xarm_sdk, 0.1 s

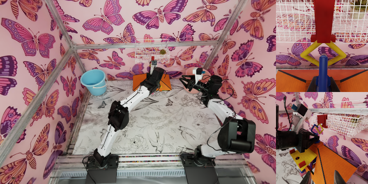R 427 -229 336, 66 75 0, 75 -66 -2, 30. L 547 -46 297, 97 -2 -24, -2 -100 1, 15. Camera -118 65 872, 63 0 -78, -2 -100 -2
right.set_servo_cartesian([426.7, -229.2, 336.0, -81.3, -89.0, -49.7])
right.set_gripper_position(281)
left.set_servo_cartesian([546.5, -46.1, 297.3, 177.1, -75.9, 1.9])
left.set_gripper_position(142)

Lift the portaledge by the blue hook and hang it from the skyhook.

right.set_servo_cartesian([426.8, -229.2, 336.3, -78.0, -89.1, -53.0])
right.set_gripper_position(279)
left.set_servo_cartesian([560.3, -47.8, 284.0, 180.9, -74.9, -2.0])
left.set_gripper_position(2)
